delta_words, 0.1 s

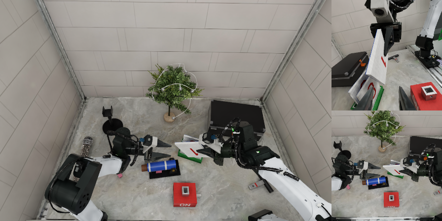R 145 696 383, -82 50 29, -25 14 -96, 9. L 18 706 384, 100 1 -6, -6 20 -98, 38. Camera 922, 1 76 65, 100 -1 0

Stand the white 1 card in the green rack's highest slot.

R left 19 down 1 near 9 tipaway 5 ccw 9 close 9 L right 0 tipaway 0 open 1
